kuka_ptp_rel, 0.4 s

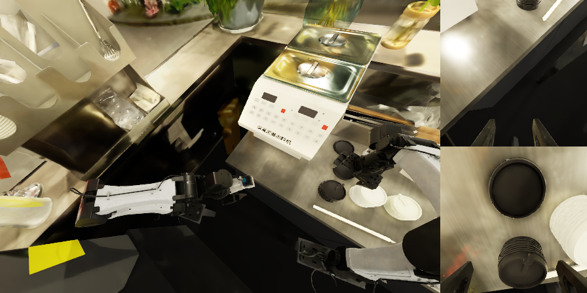R joints -5 103 76 -64 0 27, 324 -337 93, 0 1 -100, -53 -85 -1, 93. L joints -61 58 32 -21 3 3, 141 49 128, 30 -62 -73, -90 -44 0, 42. Camera 34 15 729, 40 27 -88, 30 -94 -15

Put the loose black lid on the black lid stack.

R: PTP_REL {A1 1.09, A2 -0.29, A3 -3.07, A4 15.46, A5 5.00, A6 -4.18}
R: GRIP(94.6)
L: GRIP(42.4)
